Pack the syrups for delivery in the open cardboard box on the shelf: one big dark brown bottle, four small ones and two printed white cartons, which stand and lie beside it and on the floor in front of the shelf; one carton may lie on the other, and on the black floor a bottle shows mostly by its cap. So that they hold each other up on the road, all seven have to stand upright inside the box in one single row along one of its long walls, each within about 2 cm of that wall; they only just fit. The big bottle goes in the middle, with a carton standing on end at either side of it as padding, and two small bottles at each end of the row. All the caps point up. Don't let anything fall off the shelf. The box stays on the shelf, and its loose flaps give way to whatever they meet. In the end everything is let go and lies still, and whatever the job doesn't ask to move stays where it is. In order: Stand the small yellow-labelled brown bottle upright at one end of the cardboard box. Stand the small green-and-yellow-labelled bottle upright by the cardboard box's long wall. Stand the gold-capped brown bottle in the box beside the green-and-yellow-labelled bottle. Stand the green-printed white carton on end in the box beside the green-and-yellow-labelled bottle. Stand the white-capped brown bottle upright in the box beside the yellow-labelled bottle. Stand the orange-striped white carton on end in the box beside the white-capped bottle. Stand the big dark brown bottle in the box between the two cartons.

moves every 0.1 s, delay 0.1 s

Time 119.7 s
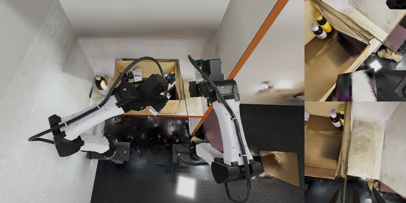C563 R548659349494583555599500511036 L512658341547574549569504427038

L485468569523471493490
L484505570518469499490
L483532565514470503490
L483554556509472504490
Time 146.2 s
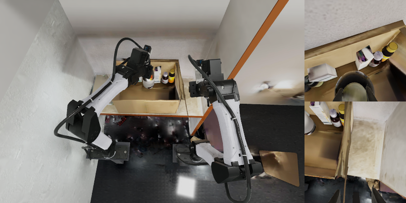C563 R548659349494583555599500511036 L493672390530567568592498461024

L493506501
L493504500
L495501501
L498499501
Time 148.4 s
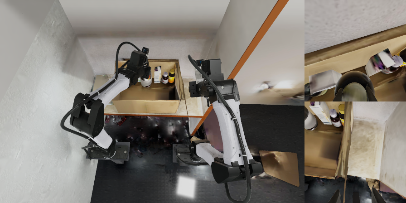C563 R548659349494583555599500511036 L490681398526565571594501465024

L504522506497502499490
L504523502496502500490
L504521500496502500490
L504518500497502499490
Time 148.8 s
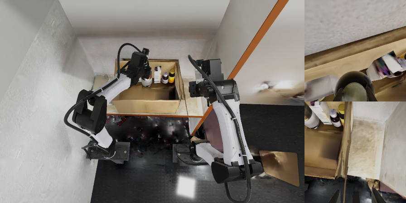C563 R548659349494583555599500511036 L490686401526564572594501465024

L504517500497502499490
L503517499497502500490
L503517498496502500490
L503514499495502500490
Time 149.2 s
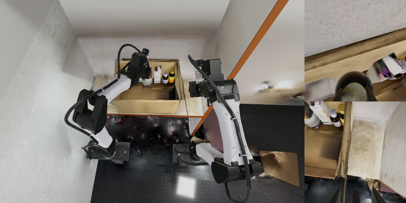C563 R548659349494583555599500511036 L491686401527562573594501465024

L504511500495502500490
L504510500495502500490
L504510501496502501490
L504510501496502500490
L504510500495502500490
L504510500495502500490
L504510501496502500490
L504510501496502501490
L504511500496502501490
L505510500496502500490
L505510500495502500490
L505511500495502500490
L505510500496502500490
L504510501496502500490
L505511500496502500490
L505510500496502500490
L504511500496502501490
L505510500496502500490
L505511500495502500490
L505511500495502500490
L505510500496502500490
L505510501496502500490
L505511500496502500490
L505510500496502500490
L505510500495502500490
L505511500496502500490
L505510501496502500490
L505511500495502500490
L505511500496502500490
L505510501496502500490
L505511500496502500490
L505511500496502500490
L505511500495502500490
L505511500495502500490
L505510500496502500490
L505510501496502500490
L505510500496502500490
L505510500496502500490
L505510500496502500490
L505511500496502500490
L505511500496502500490
L504510501496502501490
L504510500496502501490
L504510500496502500490
L504510500496502500490
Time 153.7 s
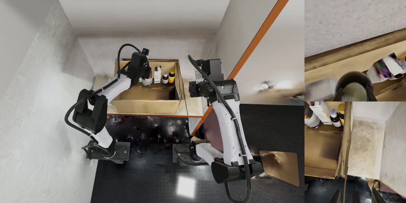C563 R548659349494583555599499511036 L491686401527563573594501465024

L504510500496502500490
L504510500496502500490
L504510500496502500490
L504510500496502500490
L504510500497502500490
L504510499497502500490
L503509498497501500490
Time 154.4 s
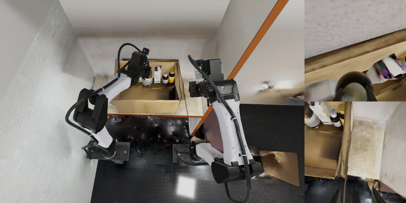C563 R548659349494583555599499511036 L491686402528563572593500464024

L503509498
L503509498
L502506498
L503504498
L502504498498501500524
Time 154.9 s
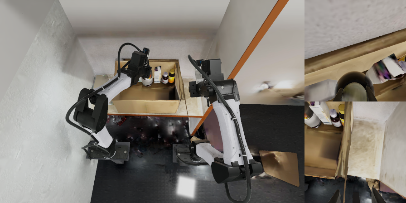C563 R548659349494583555599499511036 L491686402528564572593500464024

L502503497498501500524
L502504497498501500519
L501505497
L500506497
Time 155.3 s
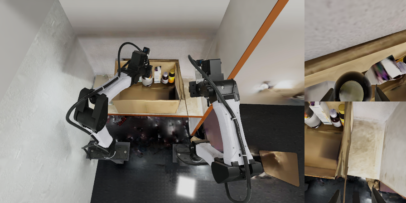C563 R548659349494583555599499511036 L492685402529563572593500463047

L500506497
L500501497
L500497497
L499481494499500500510
L498467491499500500510
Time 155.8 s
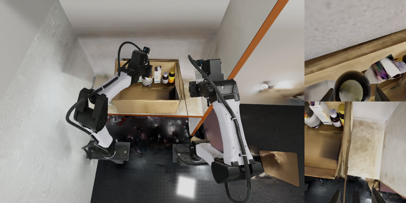C563 R548659349494583555599499511036 L491685402528565570593500463050

L489459484499498499505
L481452478501497498500
L464456468499494497500
L451463462496491497500
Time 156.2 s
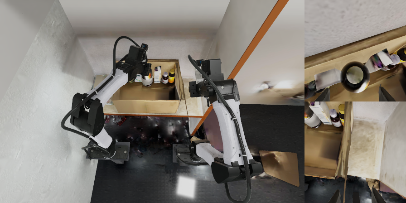C563 R548659349494583555599499511036 L487676396526569567593500464057

L443472458494488498500
L443478457493487498500
L443483456493486498500
L443485456493485499500
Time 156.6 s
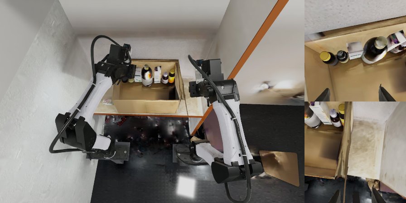C563 R548659349494583555599499511036 L470668384518575564597498474057

L443486455494483499500
L444487455495483500500
L446488454496482501500
L448489454496482502500
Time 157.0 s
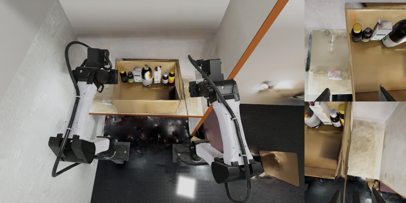C563 R548659349494583555599499511036 L446663367504582557600497497057

L458491461497484502500
L468493468498487503500
L483498481499493502500
L492501490499497502500
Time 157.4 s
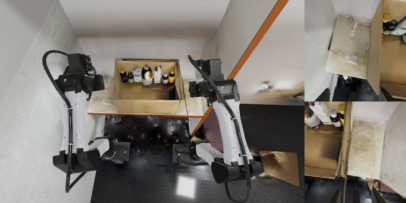C563 R548659349494583555599499511036 L432660356493584554599498515057

L497502494
L497503495
L498503495
L498503495
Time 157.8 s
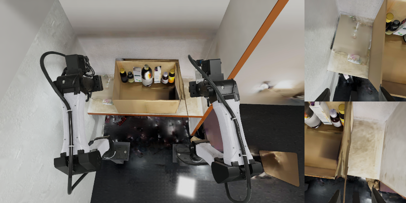C563 R548659349494583555599499511036 L431660355492583555599499516057

L498503495
L498503495
L498503495
L498503495
L498503495
L499503496
L499503497
L499503497
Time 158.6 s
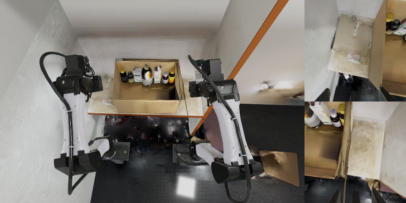C563 R548659349494583555599499511036 L431659354492583554599499516057

L499504498
L499504498
L499504498
L499504498
L499504498
L499504498
L499504499
L500504499
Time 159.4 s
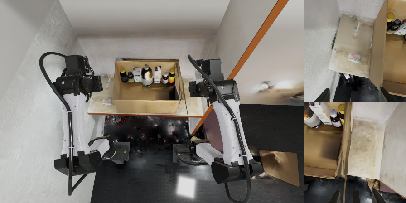C563 R548659349494583555599499511036 L431659354491583555599499517057

L500504499
L500504499
L500504499
L500504499
L500504499
L500504499
L500503499
L500502500
hold
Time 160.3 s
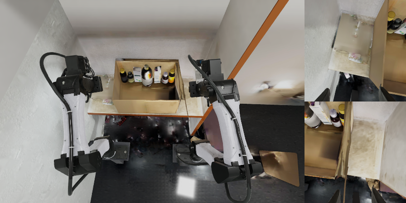C563 R548659349494583555599499511036 L431660354491584554599500517057

hold
hold
hold
hold
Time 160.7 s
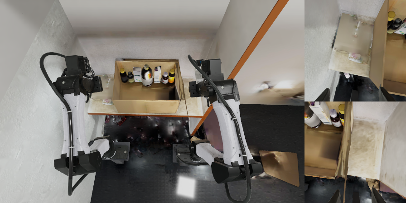C563 R548659349494583555599499511036 L431660354491584554599500517057

done
